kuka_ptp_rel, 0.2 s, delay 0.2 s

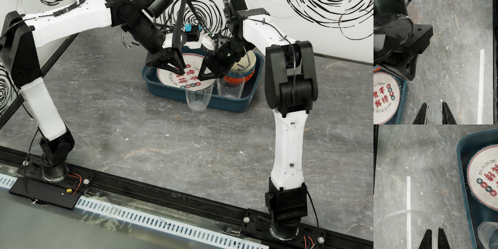R joints 32 106 93 -57 -33 -44, 303 -7 190, -5 61 -79, 99 -10 -13, 7. L joints -39 80 80 -56 21 39, 233 35 258, 18 -59 -78, -98 -13 -12, 18. Camera -765 -302 1089, 68 22 -70, 31 -95 0

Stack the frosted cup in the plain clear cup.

R: PTP_REL {A1 -0.57, A2 -0.38, A3 -0.66, A4 1.25, A5 0.58, A6 2.28}
R: GRIP(2.6)
L: PTP_REL {A1 4.86, A2 -3.58, A3 -4.83, A4 0.51, A5 0.71, A6 -0.77}
